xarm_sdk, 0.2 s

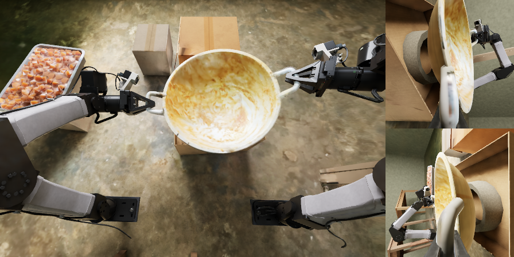R 398 -283 388, 34 86 -39, 1 -41 -91, 11. L 350 158 303, 10 -98 -15, -24 -17 96, 12. Camera 93 2 762, 34 2 -94, 2 -100 -1
right.set_servo_cartesian([398.0, -283.2, 388.1, -113.0, -8.3, -18.1])
right.set_gripper_position(106)
left.set_servo_cartesian([350.2, 157.5, 303.2, 98.9, -14.6, 3.6])
left.set_gripper_position(113)

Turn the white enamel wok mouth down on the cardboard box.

right.set_servo_cartesian([396.8, -279.6, 409.2, -109.7, -10.3, -18.2])
right.set_gripper_position(5)
left.set_servo_cartesian([351.0, 158.6, 325.5, 97.6, -17.6, 3.9])
left.set_gripper_position(3)
